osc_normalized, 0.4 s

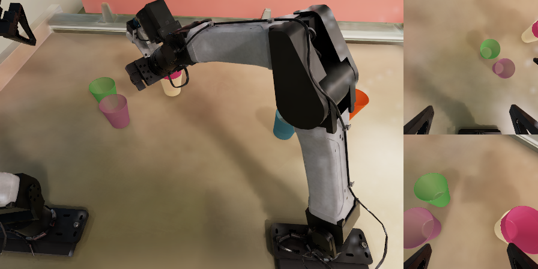R 383 120 152, 49 55 -68, 75 -67 0, 92. L 271 353 307, 44 0 -90, 1 -100 0, 95. Camera -142 -65 562, 61 4 -79, 7 -100 0

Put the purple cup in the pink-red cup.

[-0.257, 0.124, -0.119, 0.003, 0.007, 0.122, -0.99, 0.000, 0.000, 0.000, 0.000, 0.000, 0.000, -1.00]
